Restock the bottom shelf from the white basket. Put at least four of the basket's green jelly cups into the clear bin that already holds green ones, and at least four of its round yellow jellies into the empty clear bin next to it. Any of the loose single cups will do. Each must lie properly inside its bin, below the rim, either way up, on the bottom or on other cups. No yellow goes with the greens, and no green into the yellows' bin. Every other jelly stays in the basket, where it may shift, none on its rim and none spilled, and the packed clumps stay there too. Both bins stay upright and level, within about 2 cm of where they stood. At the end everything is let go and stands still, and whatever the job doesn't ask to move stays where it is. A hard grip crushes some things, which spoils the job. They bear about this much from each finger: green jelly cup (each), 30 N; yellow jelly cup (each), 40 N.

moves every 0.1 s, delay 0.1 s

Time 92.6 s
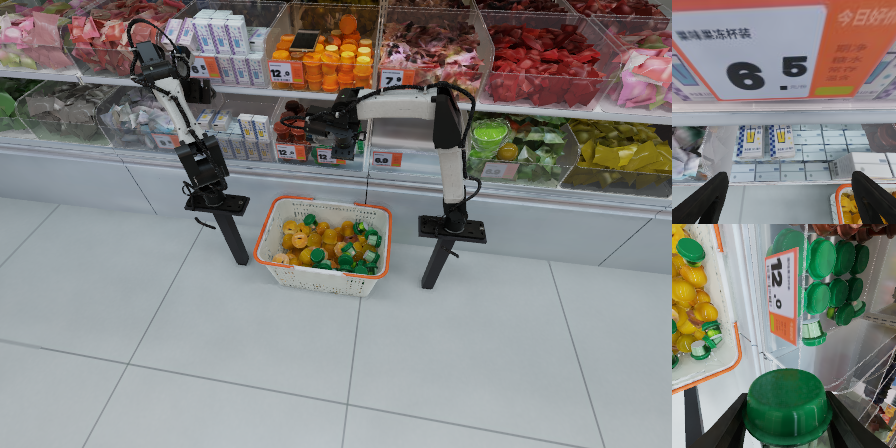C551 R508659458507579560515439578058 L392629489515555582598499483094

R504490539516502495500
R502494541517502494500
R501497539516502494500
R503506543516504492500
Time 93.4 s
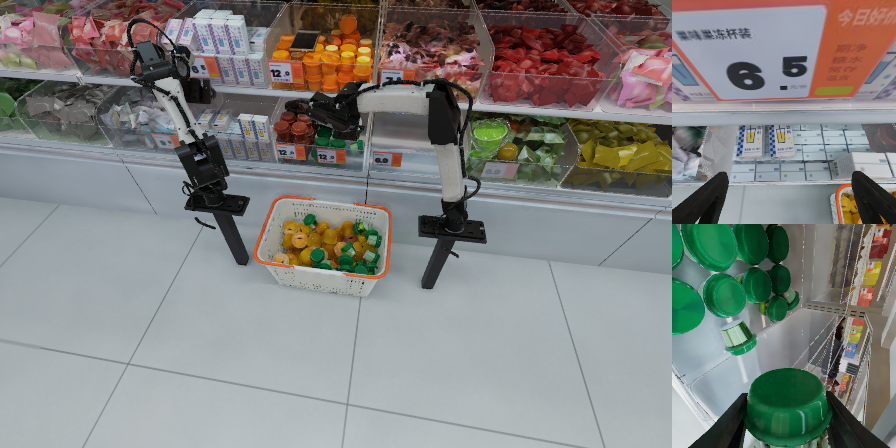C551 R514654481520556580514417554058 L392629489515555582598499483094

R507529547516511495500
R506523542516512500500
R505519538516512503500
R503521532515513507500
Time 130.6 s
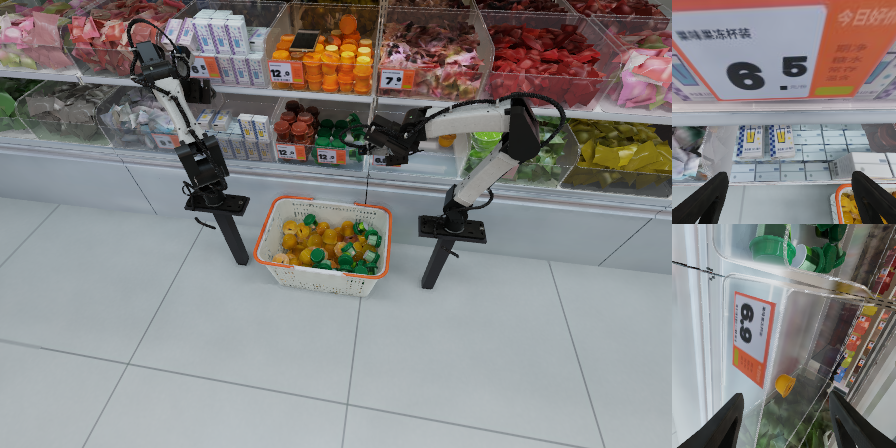C551 R545663460505563578488423563068 L392629489515555582598499483094

R474539480488482494500
R477535481490483495500
R476536481490483496500
R474538481489482496500
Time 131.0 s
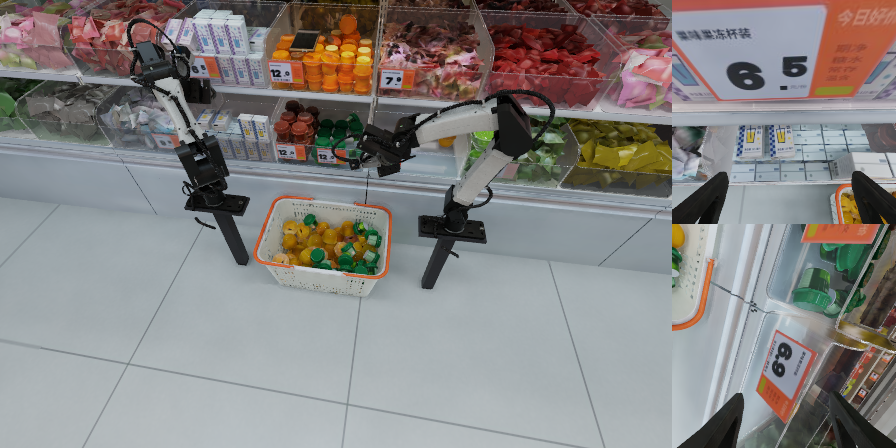C551 R538670456497570572475430567068 L392629489515555582598499483094

R479533483491485496500
R479536485490484496506
R479538486490483496506
R482535487491485496500
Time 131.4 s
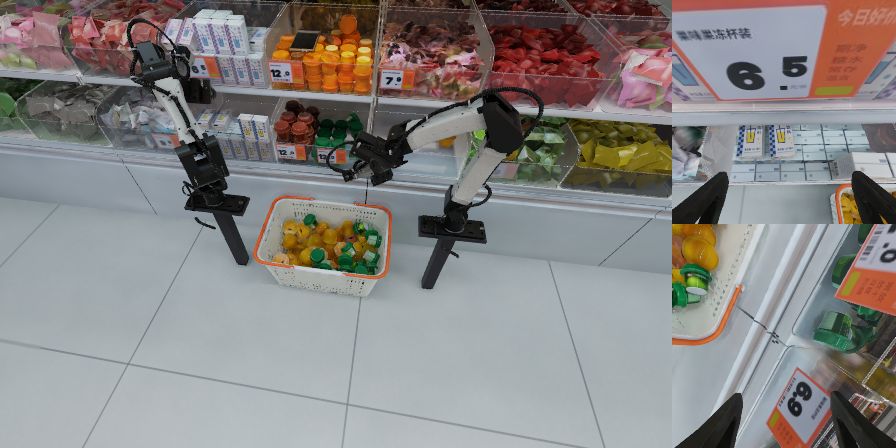C551 R529680453488577563463438569071 L392629489515555582598499483094

R482538488490484496500
R481540488489483496500
R482539489490484496500
R480539491490483497500
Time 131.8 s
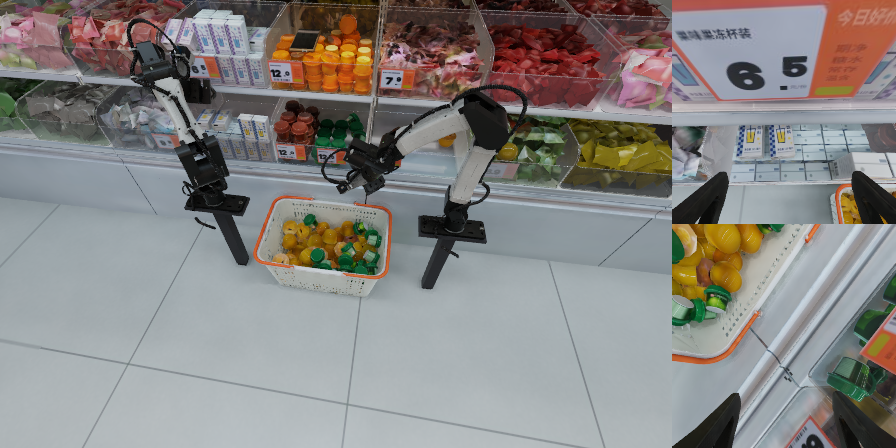C551 R522690450483583553450446567073 L392629489515555582598499483094

R476537492490483499500
R475532493490484500500
R476534492490483499500
R474534492490482500500
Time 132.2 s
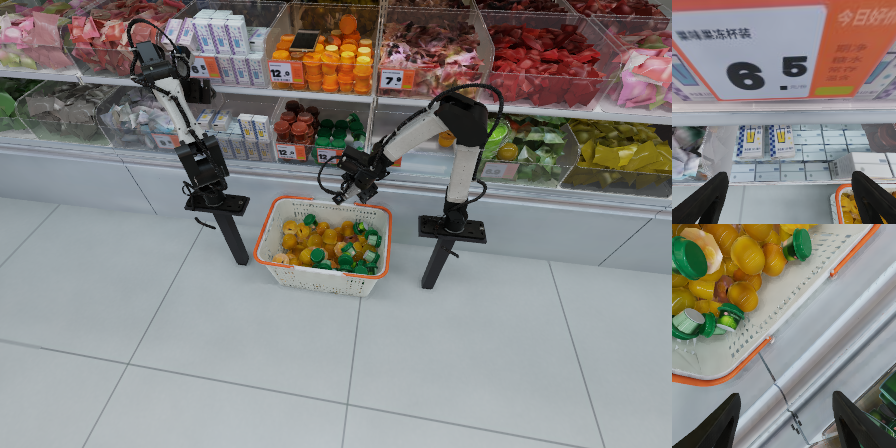C551 R516702449480588543438455564073 L392629489515555582598499483094

R473531493490483501500
R474532493490482501500
R474534493489481501500
R477532493490482501500
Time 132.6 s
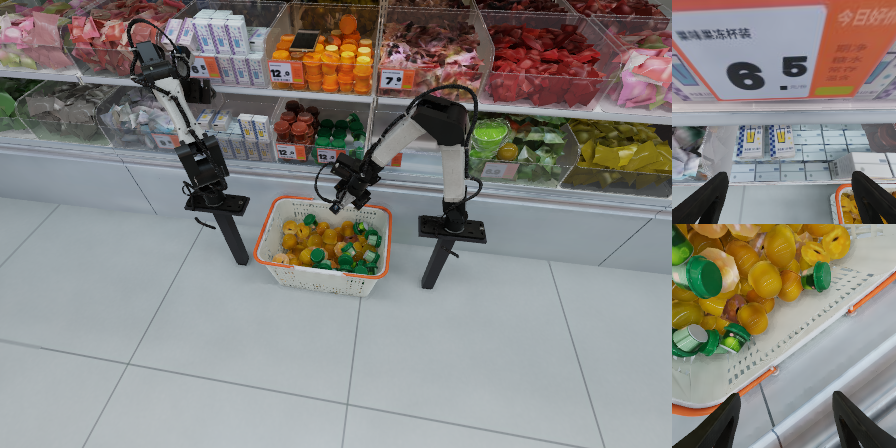C551 R509713448477592531427463558073 L392629489515555582598499483094

R479535492489482500500
R480536491489481500500
R481534492489482500500
R484535493489483500500
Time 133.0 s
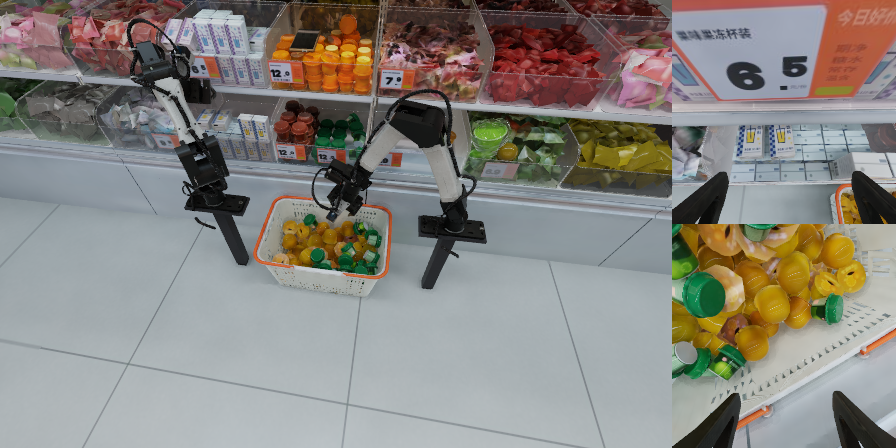C551 R503725448475595518418469549073 L392629489515555582598499483094

R487532493489485501500
R489529493490486501500
R494523492491488500500
R497519493492491500500
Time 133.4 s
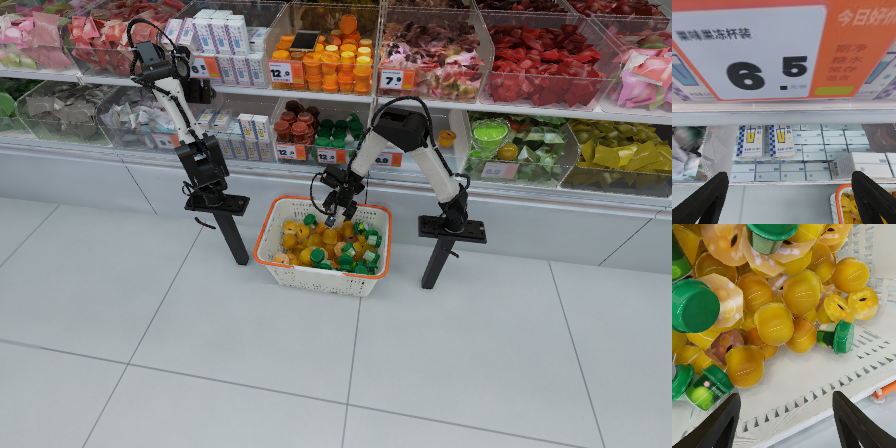C551 R498735449474596507412473540073 L392629489515555582598499483094

R499516494493493499500
R501515494493495499500
R503514494494496498500
R505514493494497498500
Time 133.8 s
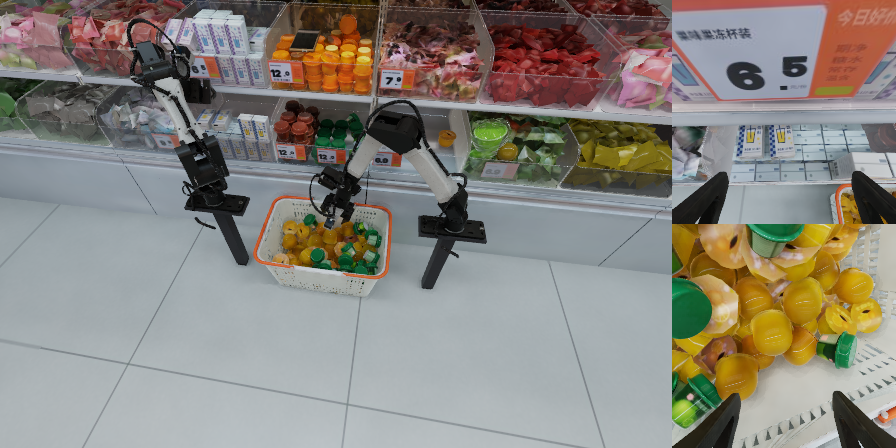C551 R496739450473596503411474536073 L392629489515555582598499483094

R506513493494497498500
R506513493494497497500
R507510494495499497500
R509508495497500496500
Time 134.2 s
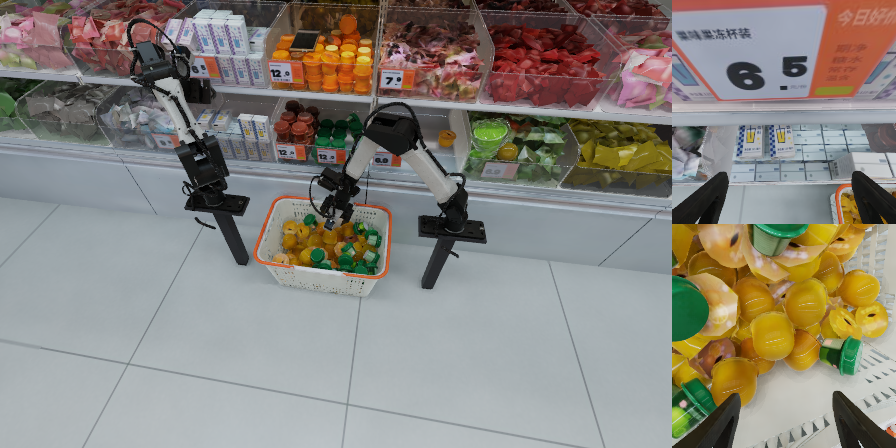C551 R495742450473596501410474535073 L392629489515555582598499483094

R511506493497500496500
R511506493496500496500
R511506493497500496500
R510506493497500496500
R510506494497500496500
R510506494497500496500
R510506494497500496500
R511506493497500496500
R511507493496500496500
R511507493497500496500
R511506493497500496500
R510506493497500496500
R510505493497500497500
R510505494497500497500
R510505494497500496500
R511506493497500496500
R510505493497500497500
R510505494497500497500
R510505494497500497500
R510505493497500497500
R510505493497500497500
R510505493497500496500
R510505493497500497500
R510505494497500497500
R510505493497500497500
R514510486494500495500
R517515478491500494500
R514520477491500495500
R509522478491500496500
